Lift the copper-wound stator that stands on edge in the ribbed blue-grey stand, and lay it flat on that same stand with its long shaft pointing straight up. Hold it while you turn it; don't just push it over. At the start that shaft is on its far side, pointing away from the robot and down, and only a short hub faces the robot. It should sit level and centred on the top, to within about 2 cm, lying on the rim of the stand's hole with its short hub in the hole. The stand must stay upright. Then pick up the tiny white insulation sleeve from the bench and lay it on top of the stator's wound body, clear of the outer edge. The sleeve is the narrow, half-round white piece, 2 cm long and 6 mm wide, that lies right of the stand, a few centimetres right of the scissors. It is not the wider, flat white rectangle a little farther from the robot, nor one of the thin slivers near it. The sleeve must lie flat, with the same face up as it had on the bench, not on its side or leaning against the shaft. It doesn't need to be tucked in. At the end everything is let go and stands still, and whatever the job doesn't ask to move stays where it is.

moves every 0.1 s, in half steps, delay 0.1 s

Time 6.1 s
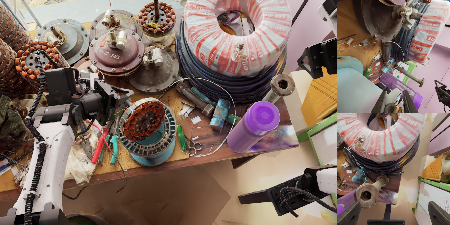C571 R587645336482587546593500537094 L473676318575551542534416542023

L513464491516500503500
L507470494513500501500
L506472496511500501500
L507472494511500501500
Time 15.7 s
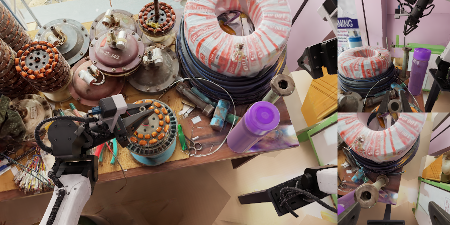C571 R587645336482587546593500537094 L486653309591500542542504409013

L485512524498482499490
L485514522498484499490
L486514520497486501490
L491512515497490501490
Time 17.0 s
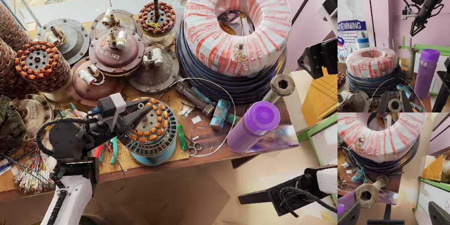C571 R587645336482587546593500537094 L484654311586499551551506414031

L505504494492506498500
L507502490490508498500
L508502488490510498500
L508502488489510495500
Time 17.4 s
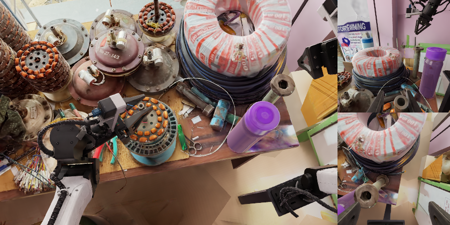C571 R587645336482587546593500537094 L483654312585500553553507415031

L508500488491510496500
L508498488493510497500
L507498490495508497500
L505496494496506498500
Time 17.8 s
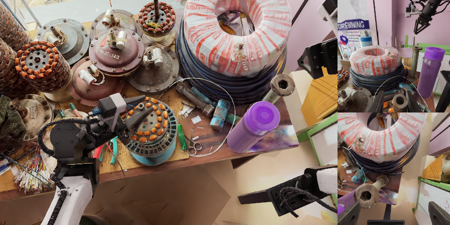C571 R587645336482587546593500537094 L484655311586501551551504414031

L504496497
L501494498
L500494500
L499494502
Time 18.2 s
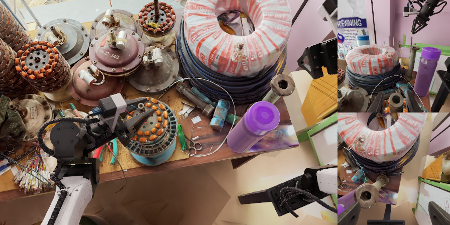C571 R587645336482587546593500537094 L484655311587501549549502413031

L499494502
L499494502
L499494502
L499494502
L499494502
L499494502
L500494500
L500494500
L500496500
L500496500
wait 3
L498482499
L496468498500498500500
L498440495495496502500
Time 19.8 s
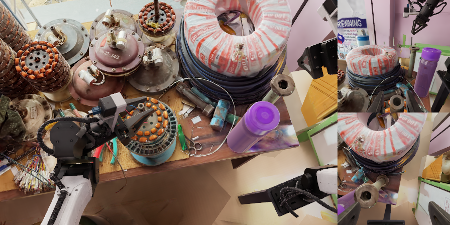C571 R587645336482587546593500537094 L484653311587501549549503413031

L499422493490492502500
L503424493484486506500
L504442497475480506500
L510476502465476508500
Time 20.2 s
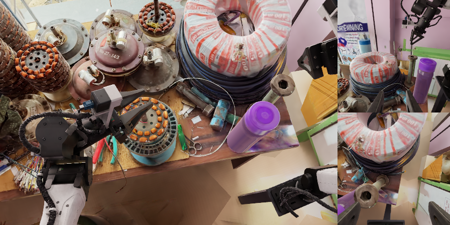C571 R587645336482587546593500537094 L484635308586501552552504414031

L515498505458472509500
L518516508456470510500
L517522506457468513500
L515528505458466514500
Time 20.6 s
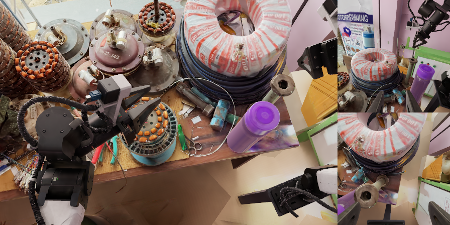C571 R587645336482587546593500537094 L489631306580513558559492420031

L515532505460466515500
L514534504462464515500
L514534504465464514500
L512536503465464513500
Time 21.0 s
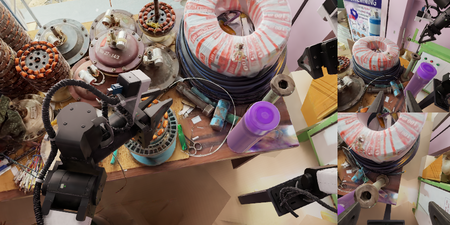C571 R587645336482587546593500537094 L494632305572529563569484429031

L512536503465464513500
L511536505465462513500
L511538510467462513500
L511548514465462513500
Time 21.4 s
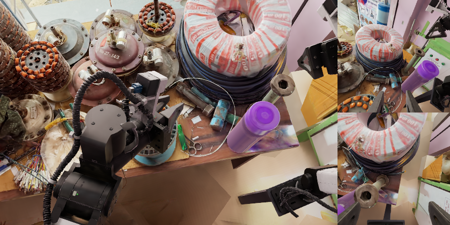C571 R587645336482587546593500537094 L499633301562541567578479441031

L510560516463462514500
L511562514463462514500
L512560512465464513500
L510560511467464513500
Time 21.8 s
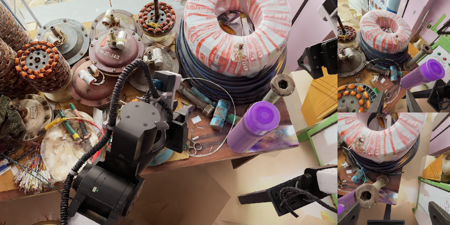C571 R587645336482587546593500537094 L504638300550556566586475455031

L510562511467464513500
L510564511467464513500
L510566511466464515500
L509570509468464516500
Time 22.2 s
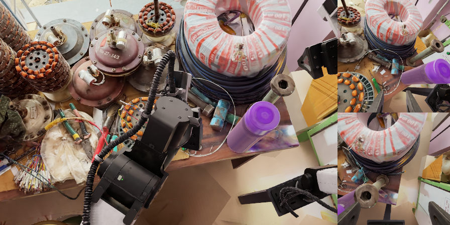C571 R587645336482587546593500537094 L508643300539568562592474470031

L509574509468464516500
L508580506468466516500
L507582508468466516500
L506588507468466516500
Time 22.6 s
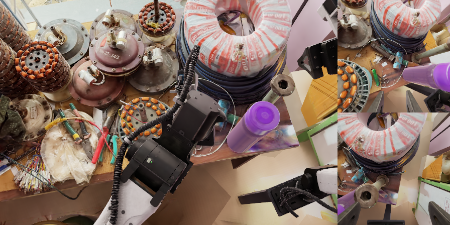C571 R587645336482587546593500537094 L512651300528579555596476486031

L506590507468466516500
L505598504467466518500
L506604505469466519500
L505612504469468519500
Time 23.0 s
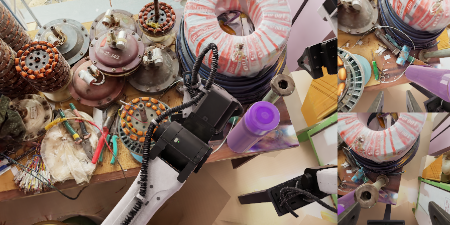C571 R587645336482587546593500537094 L515661301517587546598479503031

L503618504469470519500
L497622505474474519500
L497622505476476518500
L496622505482480516500
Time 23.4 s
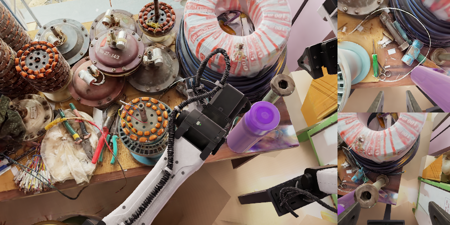C571 R587645336482587546593500537094 L518675302508593535598485516031

L496626505482482514500
L495626506487486514500
L495628506490488513500
L490620507490490511500
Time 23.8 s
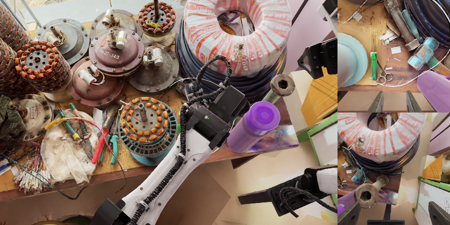C571 R587645336482587546593500537094 L519688302503596529597490523031

L490608507493492510500
L490592507496494509500
L489582504497496507500
L487574500496496509500
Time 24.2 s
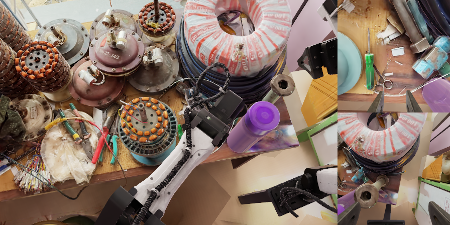C571 R587645336482587546593500537094 L520697303503596528597490524031

L486568498496496509500
L484562497495496511500
L483558494493496510500
L481556493493496510500
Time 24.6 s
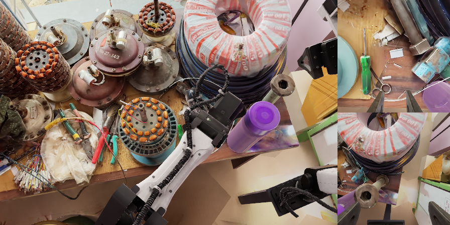C571 R587645336482587546593500537094 L520698304504596529596489524031

L481554493492496512500
L480554491492496512500
L480554491492496512500
L480546491493496510500
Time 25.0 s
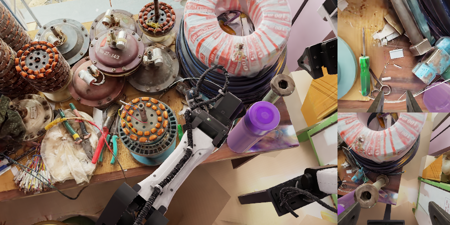C571 R587645336482587546593500537094 L520701303502596527597491525031

L486528498497496507500
L491508505
L495498506
L496496505
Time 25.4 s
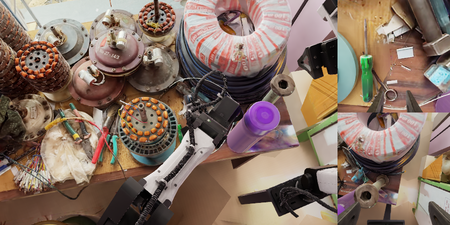C571 R587645336482587546593500537094 L518705303499597525596494526031

L496496503
hold
hold
hold
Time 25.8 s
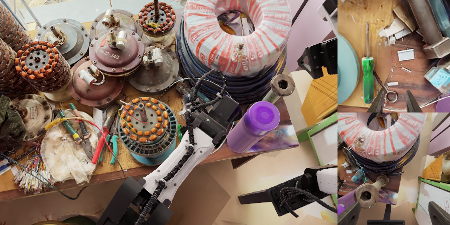C571 R587645336482587546593500537094 L518705303498597526596495527031

hold
L503506499494496499500
L504514500487490499500
L504522500486488498500
L506524496483488499500
L504520486481490498500
L507516485482492496500
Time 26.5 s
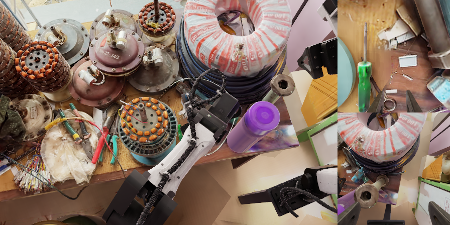C571 R587645336482587546593500537094 L518709305496597522594496533031

L507508485484494497500
L505508485486496498500
L505510485486498498500
L504514482486498498500
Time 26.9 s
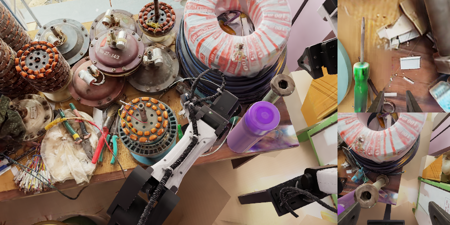C571 R587645336482587546593500537094 L518711305496598519593497536031

L503512484487500499500
L504506486489500499500
L505500489490500498500
L505498489492500498500
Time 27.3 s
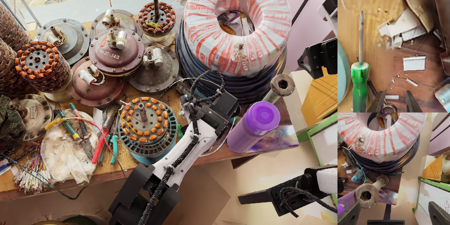C571 R587645336482587546593500537094 L518712304495598517593498536031

L505498489492500498500
L506498487492500498500
L505500489492500498500
L502500490495500497500
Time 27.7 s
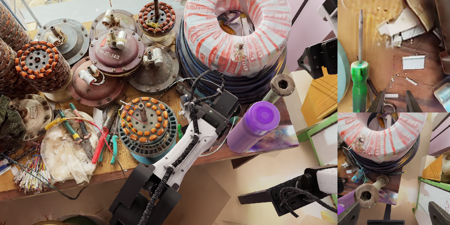C571 R587645336482587546593500537094 L519712304496599515593498536031

L502502492
L500502496
hold
hold
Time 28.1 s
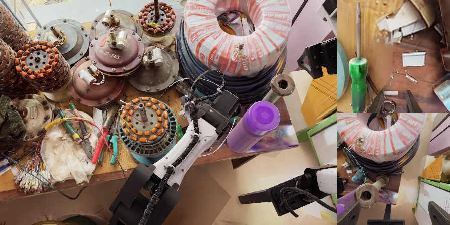C571 R587645336482587546593500537094 L519712303497599514593498536031

hold
L495504496499500502500
L493508492496500503500
L492512489
L492516489496500505500
L492522489496500505500
L493526492495500506500
L493526492495500506500
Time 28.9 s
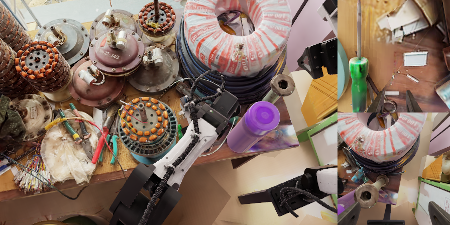C571 R587645336482587546593500537094 L519713303496599513593499536031

L494522493496500505500
L494518493
L494518493496500505500
L494518493
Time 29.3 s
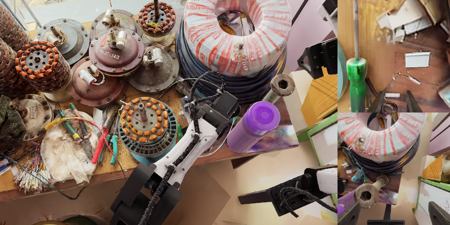C571 R587645336482587546593500537094 L519713303496599512593499536031

L494518493496500505495
L494518493496500505495
L494518493496500505495
L495516496496500503495
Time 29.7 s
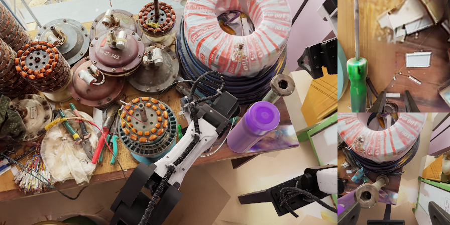C571 R587645336482587546593500537094 L518713302496599512593500537026

L495516496496502503495
L495516496496502503495
L495514496496502503495
L497514496498502504495
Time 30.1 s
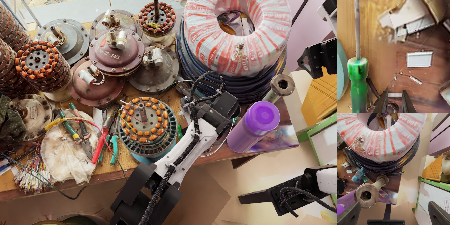C571 R587645336482587546593500537094 L518714302495599512593500537019

L497514496498502504495
L497514496498502504495
L497514496498502504495
L497514496498502504508
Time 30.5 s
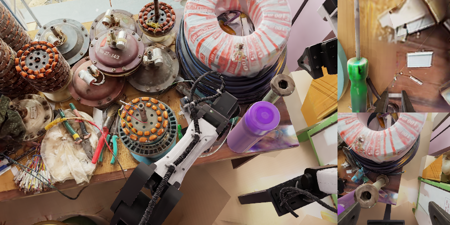C571 R587645336482587546593500537094 L518714302495599512593500537018

L497514496
L497514496
L497514496
L497514496
L497514496
L497514496
L497514496
L496502498
L498490499
L500452504
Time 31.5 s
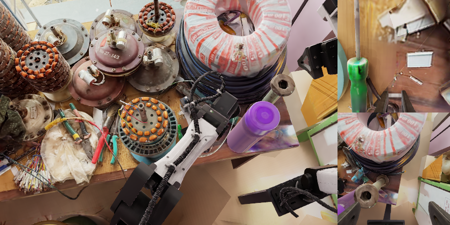C571 R587645336482587546593500537094 L518714302495599511593500537018

L501412507
L502374510
L501354507506502501500
L492354494505502503500
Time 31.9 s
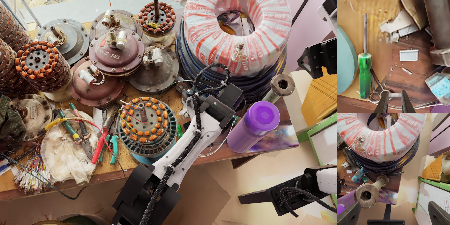C571 R587645336482587546593500537094 L520701305495599512593500537018

L482358481504502506500
L476358467509502509500
L471356458514500509500
L460362439517500510500
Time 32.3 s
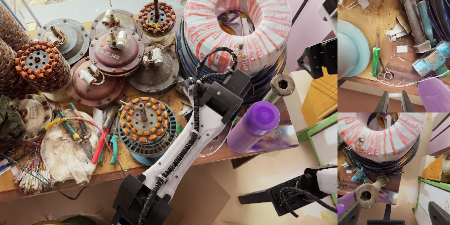C571 R587645336482587546593500537094 L519687304494599512593501537018

L459344432527502508500
L441334437531502504500
L421346441530500503500
L406384469521500503500
